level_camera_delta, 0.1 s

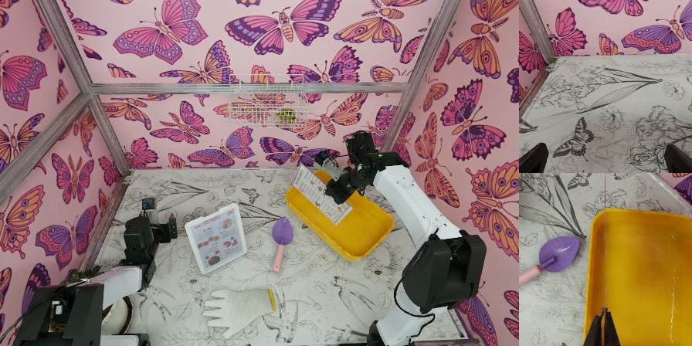R 225 620 535, -29 87 41, 72 -8 69, 0. L -315 711 495, -14 36 92, 99 7 12, 91. Camera 852, 1 71 70, 100 -2 0

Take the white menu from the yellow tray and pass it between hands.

R486478483505483507499 L509490498490519504500
